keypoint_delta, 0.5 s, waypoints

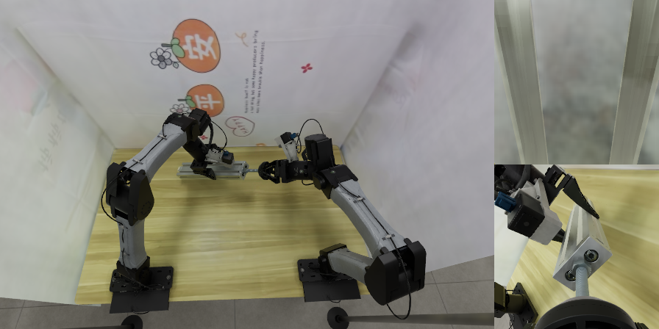R 66 713 403, -84 48 27, 55 68 49, 59. L -105 809 456, 44 88 -16, -31 -1 -95, 60. Camera 949, 1 86 51, 100 -1 0

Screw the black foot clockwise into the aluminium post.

R498500504533524560465474435 L501501500513500539487499462
